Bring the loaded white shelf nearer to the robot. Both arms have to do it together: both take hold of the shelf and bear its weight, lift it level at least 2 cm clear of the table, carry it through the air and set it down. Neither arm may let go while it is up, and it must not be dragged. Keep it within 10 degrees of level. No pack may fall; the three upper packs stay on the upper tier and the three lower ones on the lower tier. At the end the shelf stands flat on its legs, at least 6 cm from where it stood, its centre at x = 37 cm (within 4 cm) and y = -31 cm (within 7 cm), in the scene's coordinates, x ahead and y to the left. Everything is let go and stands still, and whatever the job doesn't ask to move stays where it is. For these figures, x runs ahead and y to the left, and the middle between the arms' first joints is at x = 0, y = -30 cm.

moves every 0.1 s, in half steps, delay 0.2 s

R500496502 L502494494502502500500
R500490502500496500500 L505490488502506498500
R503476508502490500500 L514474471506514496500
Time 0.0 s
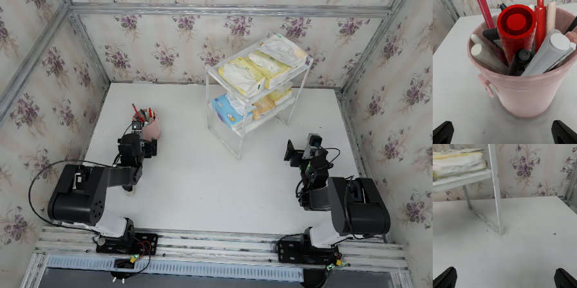C558 R580702380505518598600506494094 L423712391484547587598517508093

R503460514506486500500 L521456459510520493500
R508442526508478499500 L539430447513530489500
R506432536508472497500 L554418442513540487500
R502434538508468497500 L563422452509542487500
R496444534504468498500 L568438464505542488500
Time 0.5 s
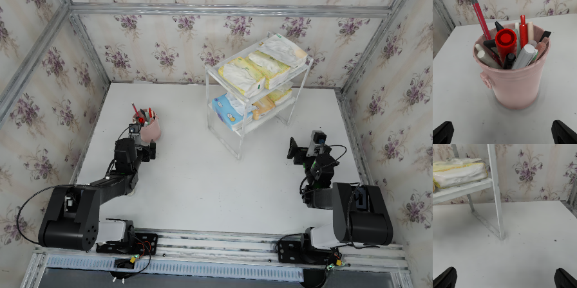C558 R583695383499515599600507500094 L427701384497540592599512498093

R492460527502470498500 L564460474497538490500
R494460524502470498500 L570452493499538490500
R498456526504470498500 L573432507507538490500
R502454528504472498500 L575426513511536489500
R502458530504472498500 L576428521513538489500
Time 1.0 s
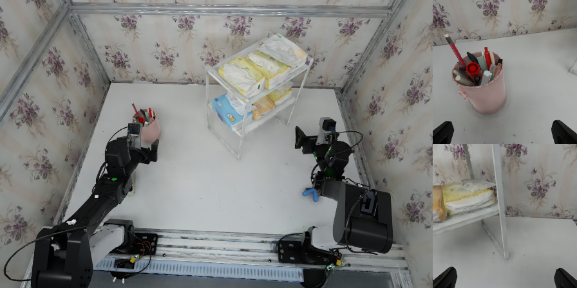C558 R585685389484511598599507515094 L438690380519536591597505477093

R502464532502472498500 L576432529511538489500
R502468530502474498500 L572432533513536489500
R502466530502474498500 L575424539517536487500
R502464530504474498500 L577420543521538487500
R506464530504476498500 L575420543521536487500
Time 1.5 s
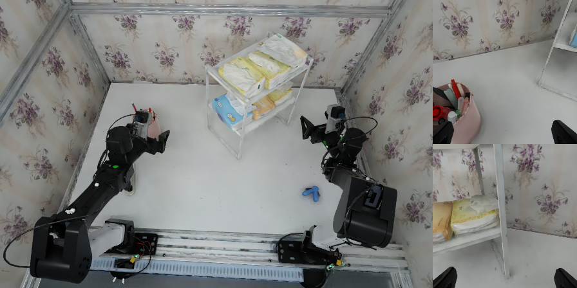C558 R587676395470507595595505529094 L449682385539531586591500458093

R506464532504476498500 L575418547523536484500
R506464532502474498500 L577416547523538484500
R506466532502476498500 L573420547523536484500
R506466532502476500500 L575422547523538484500
R506470530502474500500 L577424545523538482500
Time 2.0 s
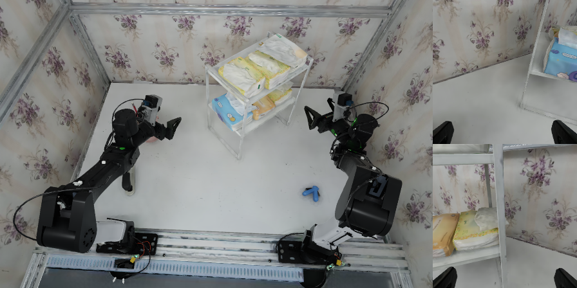C558 R589668402458504591591503542094 L461673396558523579581497441093

R506472532502476500500 L575428545523538484500
R506472528502478500500 L571432537521534485500
R504476524500480500500 L564438530519530487500
R503482520500484500500 L556444522517528487500
R505488518498488502500 L545452515515522489500
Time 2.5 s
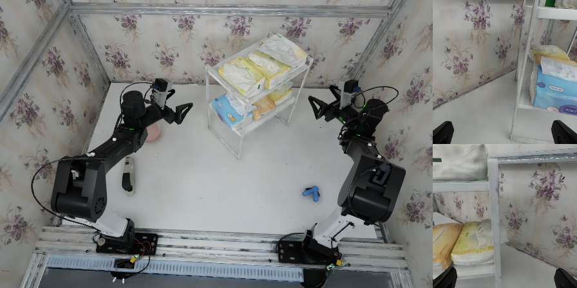C558 R590661408446501584584500554094 L473666406573512568569496427093

R505494514498490502500 L539460511513518491500
R505496514496490502500 L535464508512516493500
R505494514498492502500 L533464508512516493500
R507494514498494502500 L531468508512514493500
R507496514498494502500 L528470506510512493500
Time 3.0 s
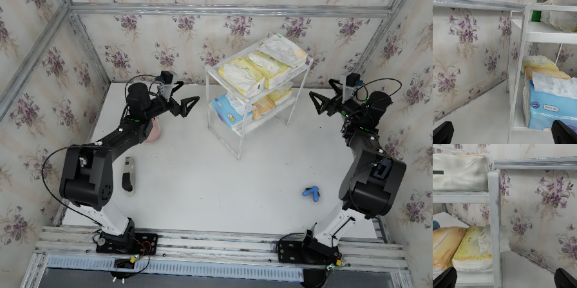C558 R589659410441500581581499559094 L478662410579507561561497421093

R507498512 L524474502508510495500
R507496512 L524472502510510495500
R505496510496496502500 L524472504510510495500
R505498510 L522476505508510495500
R505500510 L518480501508508495500
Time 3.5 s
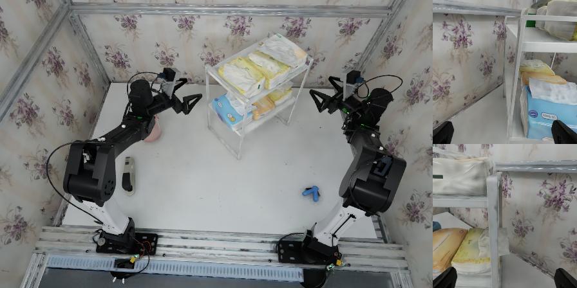C558 R589658412439500579579498561094 L481661411581504558558497419093

R507504508 L514480499508506497500
R507504508 L512478499508504497500
R507504508 L512480499506504498500
R507502508 L512480499506504498500
R507502508 L512480499506504498500
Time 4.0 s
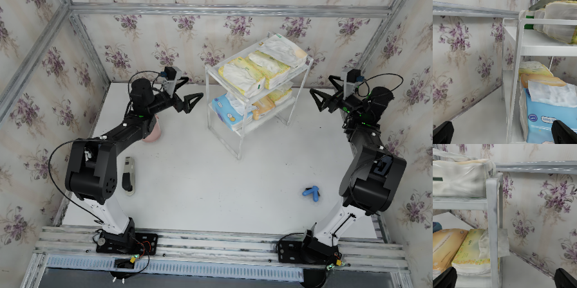C558 R589658412438500579579499562094 L482661412582503557557497418093

R506502506 L512480499506504498500
R506502506 L512480499506504498500
R506502506 L510484499506504498500
R506502506 L506492500
R507502508
R506502506
R504502504
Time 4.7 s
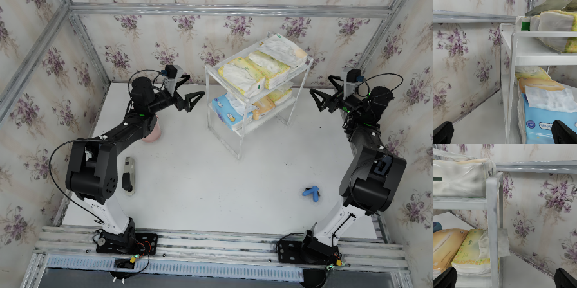C558 R589658412438500578578499562094 L483658412583501556556499417093

R504500502
R504500502
R504500502
R504500502
R504500502
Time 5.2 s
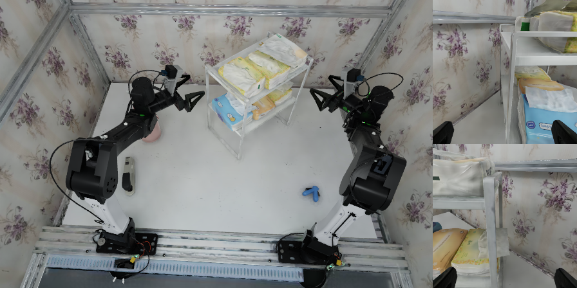C558 R590658413438500578578500562094 L483658412583501555555499417093

R504500502
R504500502
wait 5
R490500503 L508500501
R478500505 L516500503
R457502517500502500474 L533498512500500500474
R445504524500502500474 L539496519500500500474
R447504523500502500487 L531498520500498502487
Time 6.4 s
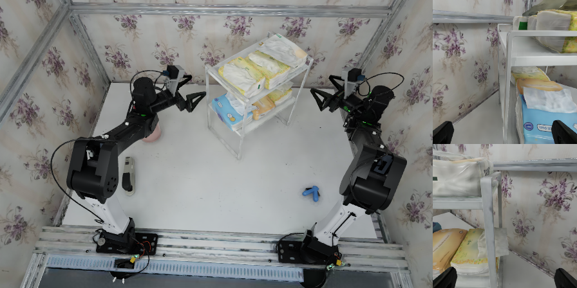C558 R589658413438501578578501562082 L486658411584501553553499416081

R458504527502504500472 L523502521498496502472
R472504528502506500472 L515506521498494502472
R476502530502508498486 L515506521496494502486
R476496526504506498500 L513510519496494502500
R477492522504504498500 L509508517496494502500
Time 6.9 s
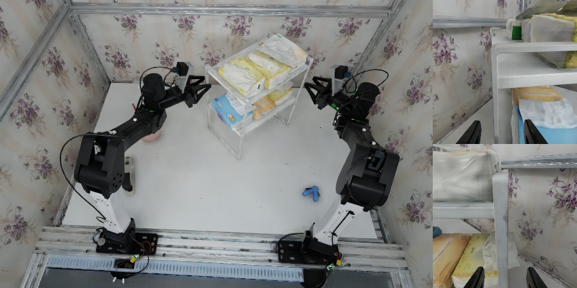C558 R580660418437501578578502563041 L493657414586499551551501414041

R485496517504504498500 L505508516496494502500
R487500517502504498491 L503508516496494502491
R485500517502504498491 L505506516496494502491
R481498519502504498495 L507508516496494502495
R481498517 L505508514496494502500
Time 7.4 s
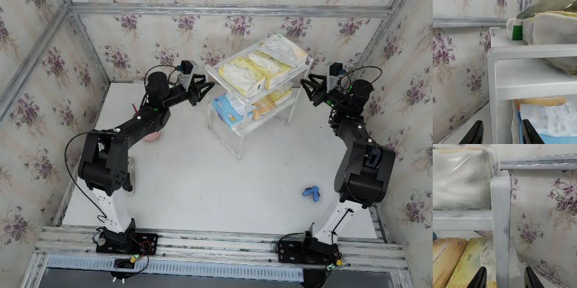C558 R578659420438501579579501562033 L496657416586499551551501414032

R487500511 L501510512496494502500
R491500509 L497510510496494502500
R494500506 L495508510496494502500
R492500505 L495506510498494502500
R492500505 L495506508498494502500
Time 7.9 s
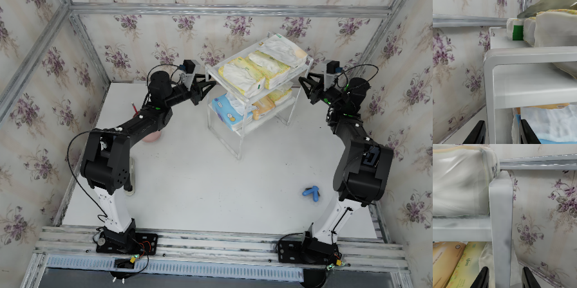C558 R577659422439501579579501561032 L497657416586500552552500414032

R492500505 L495508508498494502500
R492500505 L495508508498494502500
R492500505 L497508508498496502500
R492500505 L497508508498496502500
R492500503 L497508508
R494500502 L496504506
L494504506
L494504506
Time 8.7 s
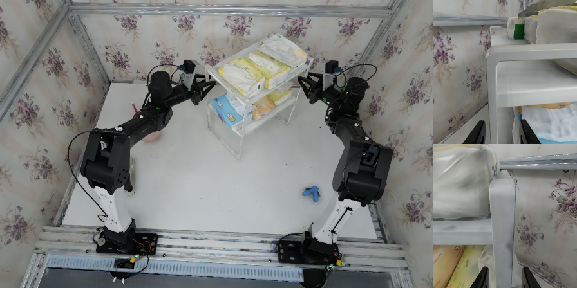C558 R576659423439501579579501561032 L497658417585500552552500415032

L494504506
L496504506
L494504506
L496504506
L496504504
L496504504
L496504504
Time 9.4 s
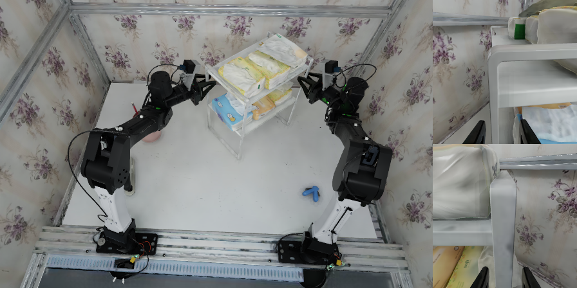C558 R576659423440501580580501560032 L497658417585500552552500415032

L496504504
L496504504
L496502504
L496502504
L498500502
hold
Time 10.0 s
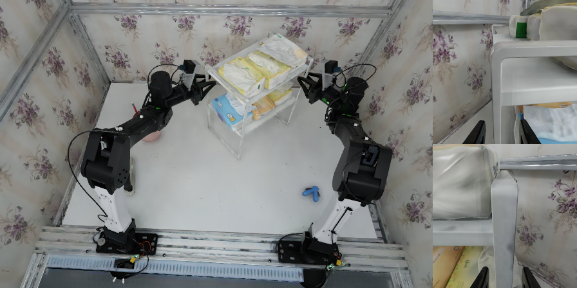C558 R576659423440501580580500560032 L497658417585501553553500415032

R500500500502500500468 L498500502500498500468
R500500500502500500468 L498500502500498500468
R500500498500498500489 L498500500500500500489
R502500500500500500489
R502500500500500500489
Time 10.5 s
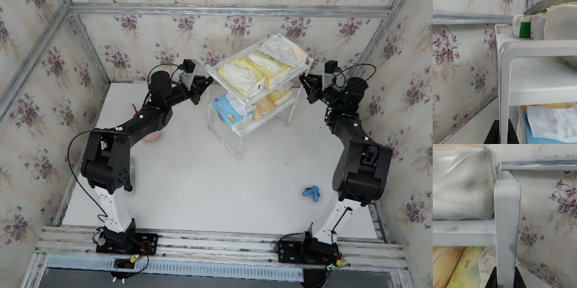C558 R575659423439501579579500561012 L496658418584501555555500416005

hold
R502484498506500498490 L502482494506504498496
R500468498512500497490 L503464490512504495496
R500468498512500497490 L501464490512504495496
R500468498512500497490 L503466490512504495496
R500468498512500497490 L503466490512504495496
R500468498512500497490 L501466490512504495496
R500470498512500497490 L501466490512504495496
R500470498512500497490 L501466490512504495496
R500470498512502497490 L503464490512504495496
R500470498512500497490 L501464490512504495496
R500470498512500497490 L501466490512504495496
R500470498512500497490 L503466490512504495496
R500470498512502497490 L503466490512504495496
R500470498512500497490 L503466490512504495496
R500472498510500497490 L501466492512504495496
R500472498510500497490 L501466490512504495496
R500470498512500497490 L503466490512504495496
R500472498510500497490 L503466492512504495496
R500472498510500497490 L501466492512504495496
R500470498510500497490 L501466492512504495496
R500470498512500497490 L501466492512504495496
R500470498512500497490 L503466490512504495496
R500472498510500497490 L503466490512504495496
R500472498510500497490 L501466492512504495496
R500470498512500497490 L501466492512504495496
R500472498510500497490 L503466490512504495496
R500472498510500497490 L501466492512504495496
R500470498512502497490 L503466492512504495496
R500472498510500497490 L501466492512504495496
R500472498510500497490 L501466492512504495496
R500488498504500498490 L502466494512504495496
R500504500498500500490 L500466496512504495496
R500486498506500498490 L500466496512504495496
R500468496512500497490 L500466496512504495496
R500470496512500497490 L502466494512504495496
R500470496512502497490 L502466494512504495496
R500470496512502497490 L502466494512504495496
R500470496512500497490 L502468494512504495496
R500470496512500497490 L502466494512504495496
R500470496512502497490 L502468494510504495496
R500470496512502497490 L504468494510504495496
R500470496512500497490 L504468494510504495496
R500470496512500497490 L504466494512504495496
R500470496512502497490 L502468494510504495496
R500470496512502497490 L502466494512504495496
R500470496512502497490 L502468494510504495496
R500470496512500497490 L502468494510504495496
R500470496512500497490 L504468494512504495496
R500470496512500497490 L504466494512504495496
R500470496512502497490 L504468494510504495496
R500470496512500497490 L502468494510504495496
R500470496512500497490 L502468494510504495496
R500470498512500497490 L502468494510504495496
R500470498510502497490 L502466494512504495496
R500466496512502497490 L501454490514504495496
R498462494512500497490 L501440488518504493496
R497450492512500497490 L501422486520504493496
R497438492512500497490 L499404484522504493496
R497428492510502497490 L499396484520504493496
R497418492508500497490 L499388484520504493496
R497410490510500497490 L499382482520504493496
R497402488510500497490 L499376480520504493496
R493392480514500497490 L494370474522504493496
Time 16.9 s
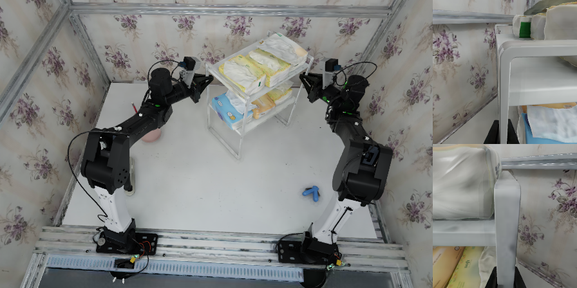C558 R576658423439503579579503561012 L496656419584503555555498416005

R488382475516500497490 L490366469524504492496
R477380461518500495490 L479366455526504492496
R467376450520500495490 L470364442526504492496
R471378452522500497490 L474368442528504492496
R462380442524500496490 L465372430530504492496
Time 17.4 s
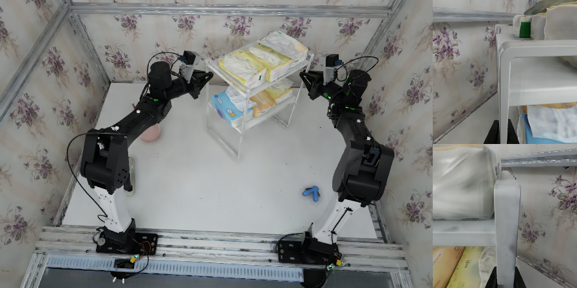C558 R574656423439508579580507560012 L495653419584507554555493416005

R458390433524500496490 L457384423530504494496
R445404417524500496490 L446400409526504494496
R438412412524500496490 L441410402526504494496
R434416408526500496490 L437418398526504494496
R434418408526500496490 L437422398526504494496
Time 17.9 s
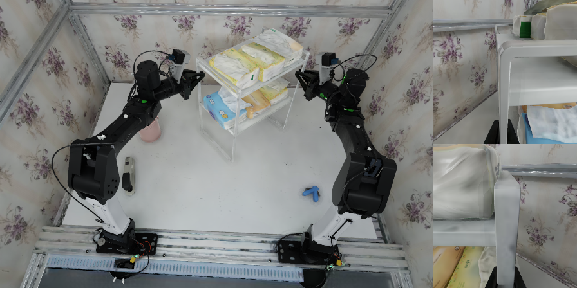C558 R566649414440508579580506560012 L487648410584507554554494416005

R455420431528500496490 L459422421528504494496
R458420433528502498490 L461426422526504496496
R457424429526502498490 L457432423524504496496
R449430419526500498490 L450442413522504497496
R445428421526500498490 L450440409520504497496
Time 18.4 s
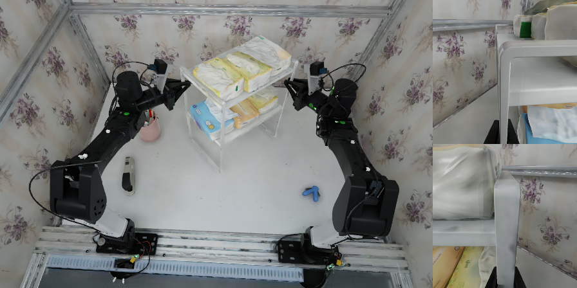C558 R556648403440508579580506560012 L477647399584506554555493417005

R455426431530500498490 L459440419522506497496
R466430438532500500490 L467446428524506498496
R477444451530500500490 L478462441522506499496
R485458461530500500490 L487476451522506499496
R492470474530500500490 L496488462522506497496
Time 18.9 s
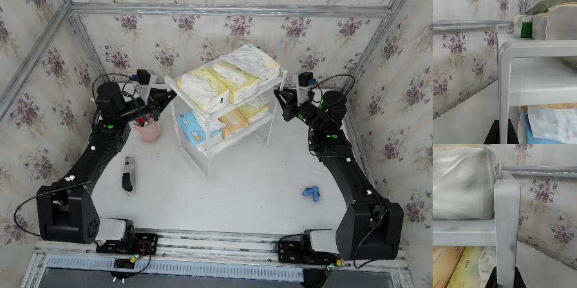C558 R547648393440507580580505560012 L467647389583506555555494417005

R497474480532500500490 L500492470524506496496
R499470484534500500490 L502490474526506496496
R497464486538498500490 L503486478528506498496
R499472488534498500490 L505494480524506498496
R499480490530498500490 L505502482520506497496
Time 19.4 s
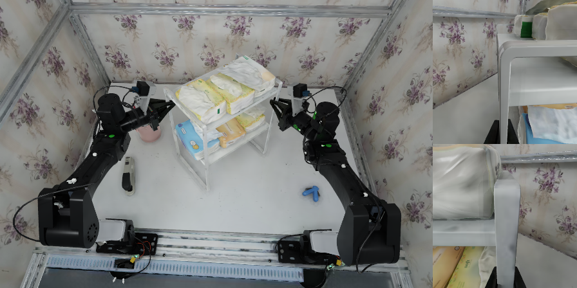C558 R546656391440508580580505560012 L466655387583506555555494417005

R497486492526498498490 L505508482516506497496
R500492494522498499490 L503512484514506497496
R500490494520498501490 L503508486510504497496
R500494494512500501490 L503504486506506500496
R500496494508500499490 L503502486502506500496
